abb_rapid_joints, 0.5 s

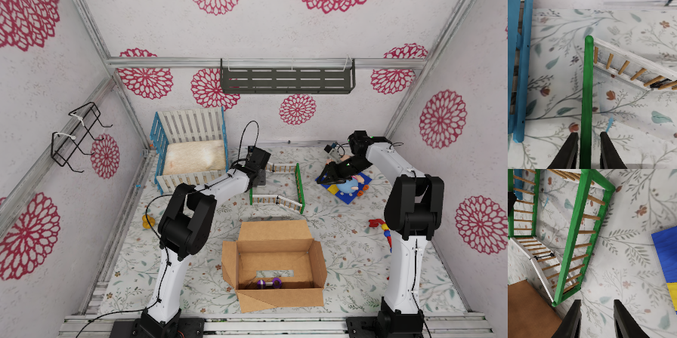R joints -1 133 114 -67 -38 -16, 466 -204 93, 7 61 -79, 31 -76 -57, 33. L joints -30 129 97 -23 -19 -25, 514 66 69, 65 1 -76, 0 -100 -1, 22. Camera -57 52 803, 64 1 -77, -1 -100 -1
T_ROB_R: MoveAbsJ [-0.8,132.7,113.7,-66.8,-37.7,-15.6], vmax, fine, tool0;
T_ROB_R: g_MoveTo 33.0;
T_ROB_L: MoveAbsJ [-30.1,129.0,97.5,-22.8,-19.4,-24.5], vmax, fine, tool0;
T_ROB_L: g_MoveTo 21.8;

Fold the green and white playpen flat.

T_ROB_R: MoveAbsJ [1.5,139.5,119.8,-70.7,-41.5,-14.4], vmax, fine, tool0;
T_ROB_R: g_MoveTo 33.9;
T_ROB_L: MoveAbsJ [-30.3,129.1,97.3,-22.2,-19.7,-24.4], vmax, fine, tool0;
T_ROB_L: g_MoveTo 22.1;
